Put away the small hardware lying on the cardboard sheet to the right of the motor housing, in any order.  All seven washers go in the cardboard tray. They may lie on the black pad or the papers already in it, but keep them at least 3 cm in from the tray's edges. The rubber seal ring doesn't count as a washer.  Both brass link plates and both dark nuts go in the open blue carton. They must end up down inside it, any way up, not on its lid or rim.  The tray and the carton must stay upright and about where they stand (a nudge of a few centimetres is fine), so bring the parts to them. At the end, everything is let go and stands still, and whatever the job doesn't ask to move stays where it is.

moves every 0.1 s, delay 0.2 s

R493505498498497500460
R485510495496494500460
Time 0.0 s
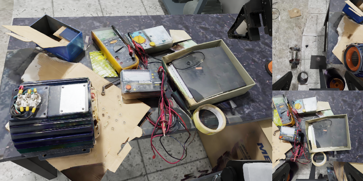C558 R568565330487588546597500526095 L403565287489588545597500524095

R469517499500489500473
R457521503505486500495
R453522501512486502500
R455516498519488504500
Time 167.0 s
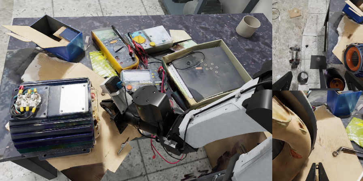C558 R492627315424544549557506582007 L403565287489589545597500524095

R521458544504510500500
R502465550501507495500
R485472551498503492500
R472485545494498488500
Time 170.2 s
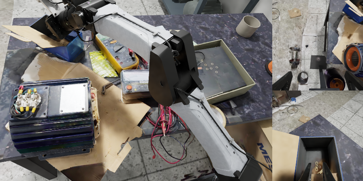C558 R444617378432562540551499586021 L403565287489589545597500524095

R501516503
R501516503
R501516503
R501516503
R501516503
R501516503
R501516503
R500514502
R500510500
R500503500
R501498500
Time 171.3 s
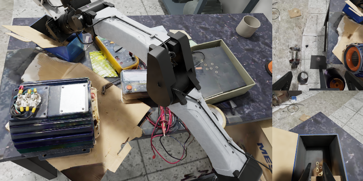C558 R444622378433563539550500587021 L403565287489589545597500524095

R500498500
R500498500
R501498500
R501498501
R501497501
R500498500
R501498500
R501498500
R501498501
R501488500501500501486
R502479499502500501486
R510459495501503503493
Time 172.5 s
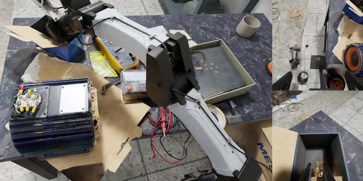C558 R443622378433563539550500587014 L403565287489589545597500524095

R517439491500507504500
R536430478495513502500
R550422470492519502500
R566440459487525500500
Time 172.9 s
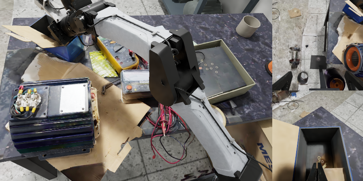C558 R447620375435566537551502586004 L403565287489589545597500524095

R574463453484529498500
R579487449483532495500
R581501448482533494500
R579504445485533495500
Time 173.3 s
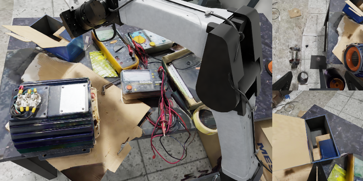C558 R469604360446573541570513570004 L403565287489589545597500524095

R578502443488532496500
R573506441491527495500
R567512441493523494500
R550530446492514490500
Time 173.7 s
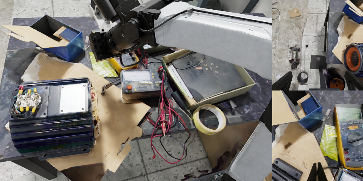C558 R492608341463583541587517546004 L403565287489589545597500524095

R536545450491506487500
R519550465491502485500
R511550475491500485500
R505539488494501488500
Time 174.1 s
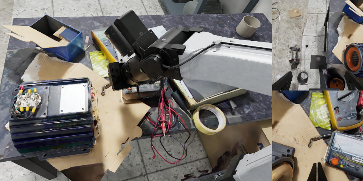C558 R502617326473590535591513539004 L403565287489589545597500524095

R505531493496501490500
R504513497499502494500
R504503500501502497500
R504497502502502498500
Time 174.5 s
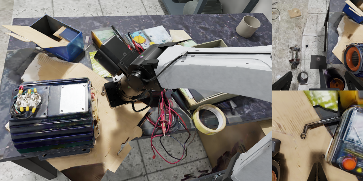C558 R503631320483595525592506540004 L403565287489589545597500524095

R504496502503502498500
R503496502503502498500
R504496502503502498500
R503496502502502498500
R503496502502502498500
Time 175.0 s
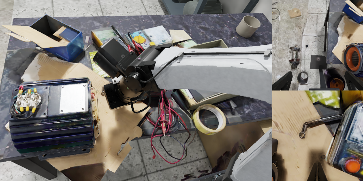C558 R503631320484595525592505540004 L403565287489589545597500524095

R504496502502502498500
R505497501502502498500
R505498501502502498500
R505498501502502498500
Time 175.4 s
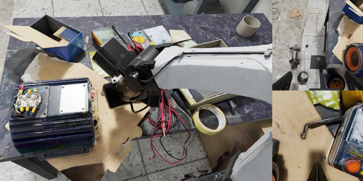C558 R502631320483595526592505540004 L403565287489589545597500524095

R505498501502502498500
R505498501502502498500
R505498501502502498500
R505498500502502498500
R504498500
R503499499
R503499499
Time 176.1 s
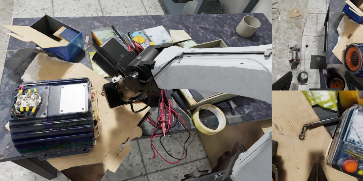C558 R503631321484595528592504539004 L403565287489589545597500524095

R503499498
R503499498
R503499498
R503499498
R503499498
R503499498
R504501505499502499500
R504503512499504499500
R503504517499504499500
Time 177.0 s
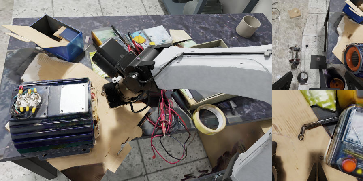C558 R503631321485595528592503538004 L403565287489589545597500524095

R500506520499504499500
R500510516499504498500
R500513511498502498500
R500514506497501497500
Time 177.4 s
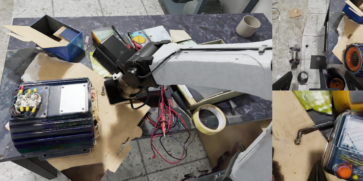C558 R503632325487595528594502535004 L403565287489589545597500524095

R499514505498501498500
R500512504498501498500
R502512502497501498500
R502510502498501498500
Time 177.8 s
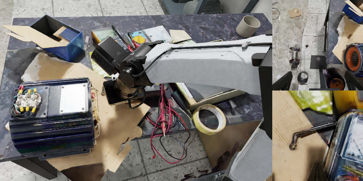C558 R503635325490596526594501535004 L403565287489589545597500524095

R502509502498501498500
R502509502498501498500
R502509501498501498500
R502508501498500498500
R502508501497500498500
R502508501497500498500
R502508501497500498500
R503508501
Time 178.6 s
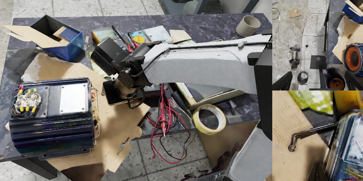C558 R503636325490596526594500535004 L403565287489589545597500524095

R503508501
R503508500
R503508499
R503508499
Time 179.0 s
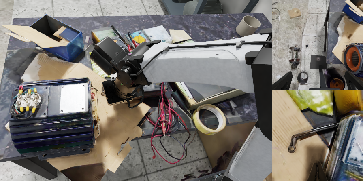C558 R503636325490596526594500534004 L403565287489589545597500524095

R503507500
R503508499
R503507499
R503507499
R503507499
R502506496
R501505493499498499500
R502505488499497499500
R503505484498497499500
R506504481498496499500
R507504477498496498500
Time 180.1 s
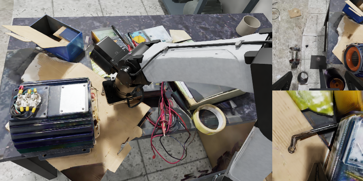C558 R503636325490596526594500534004 L403565287489589545597500524095

R507503473497495498500
R508503472496495497500
R509502474496495498500
R510502475496496498500
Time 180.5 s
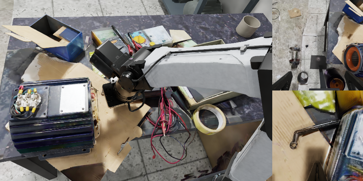C558 R503635323489595528593500537004 L403565287489589545597500524095

R509497480497497499500
R508492486498498501500
R507487491499499502500
R506483494501500504500
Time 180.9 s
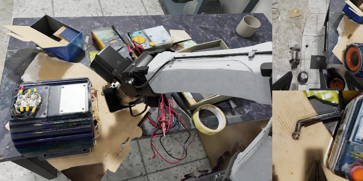C558 R504635319489596526592500539004 L403565287489589545597500524095

R499481499504498508518
R493480502507496511518
R489481503510493514510
R487481505513490517500
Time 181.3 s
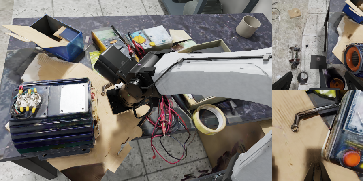C558 R506633317487595527592501539021 L403565287489589545597500524095

R488481504516488519500
R489479504518487521500
R488478505519487522500
R487477506520487522500
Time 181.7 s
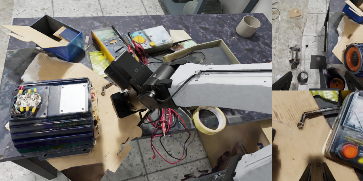C558 R506632316476591533588506546021 L403565287489589545597500524095

R487477506521487521500
R488478505521488519500
R489479505519489517500
R490479505518490516500
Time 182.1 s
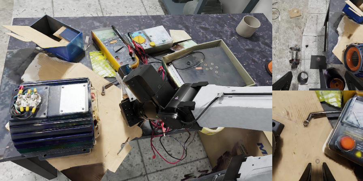C558 R508632315459581542581511558021 L403565287489589545597500524095

R491481504515491514500
R492483503514493512500
R493484502511494510500
R494486501508496508500
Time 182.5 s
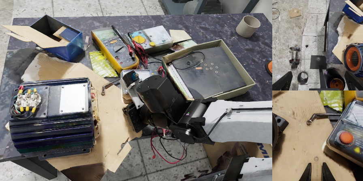C558 R509633314451574546576510565021 L403565287489589545597500524095

R494485502507497507500
R493484503506498507500
R493484503505498507500
R493485503505498507500
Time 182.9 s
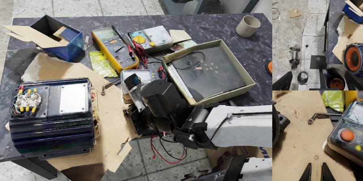C558 R510633314449572547574509566021 L403565287489589545597500524095

R494485502505498506500
R494485502505498506500
R494486502505498506500
R494486502504498506500
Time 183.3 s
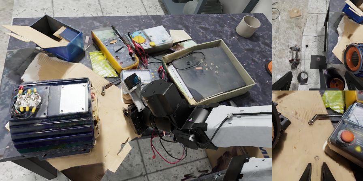C558 R509633314448571548574509567021 L403565287489589545597500524095

R495487502504498506500
R494486502504498506500
R495486502504498506500
R494487502505499506500
R494487502505499506500
R495487502504499506500
R495487502504499506500
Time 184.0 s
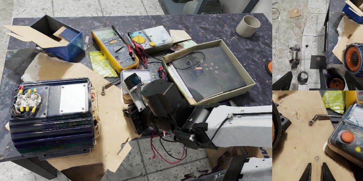C558 R509633314448571548574509567021 L403565287489589545597500524095

R494487502504498506500
R494487502504498505500
R494487502504498505500
R495487502504499505500
R494487502504499505500
R494487502504499506500
R494486502504498506500
R494487502504498506500
R494487502504498506500
R494486502504499505500
R493486505504499505500
R491485507504500506500
R488487509504499505500
R486489511503499504500
R485492511502499504500
R486494510502499503500
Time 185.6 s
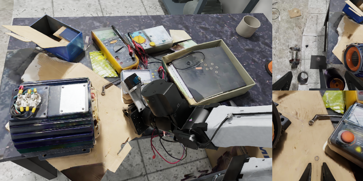C558 R509634314448572547574509567021 L403565287489589545597500524095

R491501505501499501500
R496507502499499499500
R499506499
R501506497
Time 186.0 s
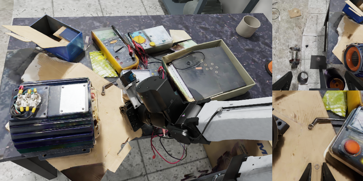C558 R506634317448571548574509567021 L403565287489589545597500524095

R503505496
R503505496
R503505496
R503505496
R503505496
R503505496
R503505496
R503505496
R503505496
R503505496
R503505496
R503505496
R503505497498500499486
R503505497498500499486
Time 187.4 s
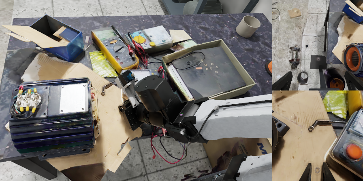C558 R506634317448571548574509567021 L403565287489589545597500524095

R502505496498499499494
R502505496
R502505496
R502505496
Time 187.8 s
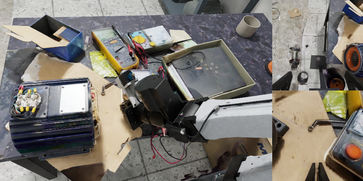C558 R506634317448571547574509567008 L403565287489589545597500524095

R501500497500500500500
R500494498501500502500
R504489496503500503500
R508485493504500505500
R509482492505500506500
R507480495505500506500
R501481500505500506500
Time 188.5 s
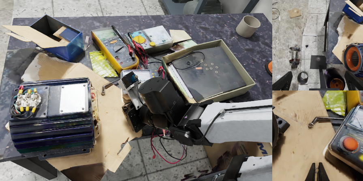C558 R509634314447571547573510567008 L403565287489589545597500524095

R496481504505500506500
R493482506506500506500
R492482507506501506500
R492482507506501506500
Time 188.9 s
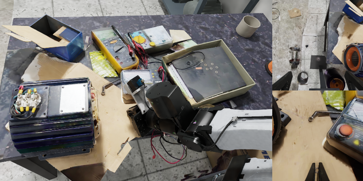C558 R511634312447571547573510568008 L403565287489589545597500524095

R492482507506501506500
R493482508506501506500
R493482508506501506500
R493482508506501506500
R493482507506501506500
R493482507506501506500
R493482508506501506500
R492482508505501506500
R492482508505501506500
R492482508505501506500
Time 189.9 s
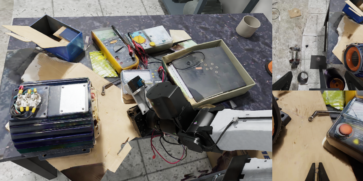C558 R511633312447571547573510568008 L403565287489589545597500524095

R492482508506501506500
R492482508506501506500
R492482508506501506500
R492482508505501506500
R492482508505501506500
R492483508505501506500
R492485507505501505500
R492485507505501505500
R493485508505501505500
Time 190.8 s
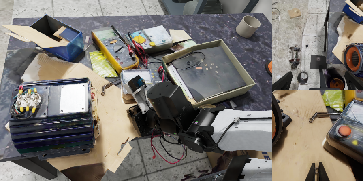C558 R511633312447570547573510568008 L403565287489589545597500524095

R493485508505501505500
R494478508506501507500
R496471508508502509500
R504455513513504514500
R511443516516506518500
R529437531520512519500
R542435542522517518500
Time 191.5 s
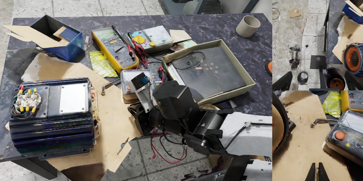C558 R513625314442562553574512567008 L403565287489589545597500524095

R557448548521522512500
R563457547520523507500
R568469545516524502500
R571476543514524499500
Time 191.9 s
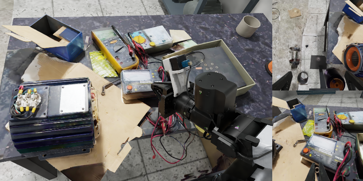C558 R529611326449545574585511551008 L403565287489589545597500524095

R573480542510523497500
R574482541508523496500
R571491542503521496500
R568496546499520496500
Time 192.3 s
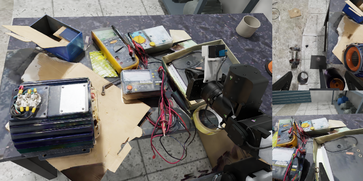C558 R559610339480541589598506519008 L403565287489589545597500524095

R555504545496515497500
R544511541494512498500
R528512534496507499500
R519512530497504500500
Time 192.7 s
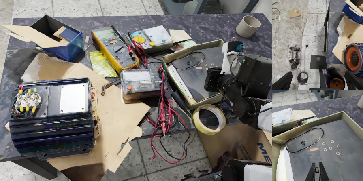C558 R578620347499556583600504499008 L403565287489589545597500524095

R513505526500502500500
R510498524503502500500
R507490520505501499500
R504490514505501499500
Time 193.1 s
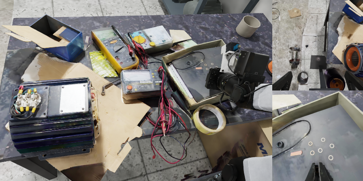C558 R585630353503565576600504493008 L403565287489589545597500524095

R503491511504501499500
R504491511504501499500
R504491511504501499513
R504491511504501499513
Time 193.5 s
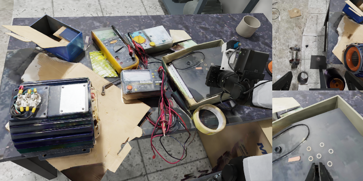C558 R585630354503564576600504493008 L403565287489589545597500524095

R504491510504501499509
R504491510504501499500
R504491509503501499500
R503492508503501499500
